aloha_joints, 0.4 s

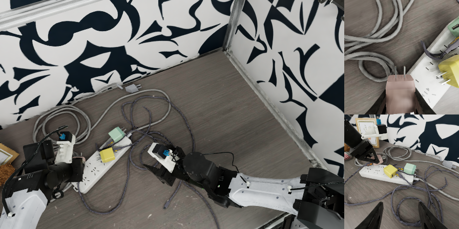R joints 35 97 39 39 -2 -1, 378 -37 119, 75 57 -33, 60 -80 0, 56. L joints -11 119 90 -35 8 12, 485 191 61, 40 -21 -89, -44 -90 1, 39. Camera 164 -9 776, 43 -20 -88, -45 -89 -1
[-0.196, 2.071, 1.574, -0.610, 0.141, 0.215, 0.40, 0.607, 1.687, 0.674, 0.686, -0.030, -0.011, 0.59]

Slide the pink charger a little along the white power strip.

[-0.219, 2.067, 1.619, -0.649, 0.170, 0.277, 0.00, 0.607, 1.687, 0.674, 0.686, -0.030, -0.011, 0.60]
